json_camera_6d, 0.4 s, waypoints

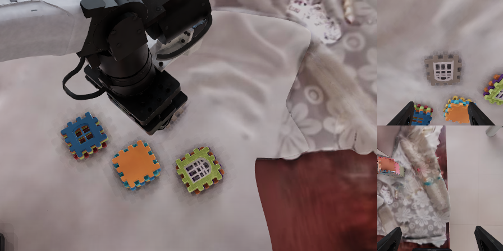R 439 -279 495, 0 -10 99, 99 -14 -2, 95. L -60 -26 720, 7 35 93, 72 62 -29, 69. Camera 711, -9 -35 -93
{"right": {"position": [0.439, -0.279, 0.495], "rotation": [-0.138, -0.985, -0.103, 0.990, -0.137, -0.018], "gripper": 0.095}, "left": {"position": [-0.060, -0.026, 0.720], "rotation": [0.685, -0.698, 0.208, 0.725, 0.625, -0.291], "gripper": 0.069}}

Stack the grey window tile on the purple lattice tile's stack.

{"right": {"position": [0.439, -0.279, 0.495], "rotation": [-0.137, -0.985, -0.104, 0.991, -0.136, -0.018], "gripper": 0.095}, "left": {"position": [-0.048, -0.032, 0.719], "rotation": [0.653, -0.730, 0.203, 0.753, 0.597, -0.276], "gripper": 0.070}}
